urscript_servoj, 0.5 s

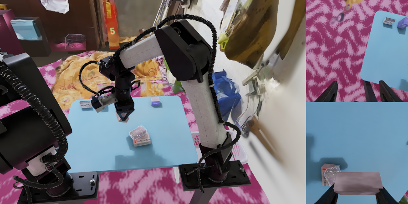R joints 45 120 85 -51 -5 -62, 278 62 111, -1 11 -99, 96 28 2, 55. L joints 42 60 56 -62 12 25, 197 360 270, 43 11 -90, 25 -97 0, 64. Camera -255 11 649, 74 -10 -67, -10 -99 4
servoj([0.7769, 2.0918, 1.4797, -0.8884, -0.0829, -1.0795]) # right
rq_move(106) # right
servoj([0.7311, 1.0525, 0.9839, -1.0890, 0.2034, 0.4295]) # left
rq_move(82) # left

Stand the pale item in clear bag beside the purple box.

servoj([0.4671, 2.2352, 1.2924, -0.1124, -0.8613, -0.9334]) # right
rq_move(121) # right
servoj([0.7311, 1.0525, 0.9839, -1.0877, 0.2034, 0.4295]) # left
rq_move(81) # left
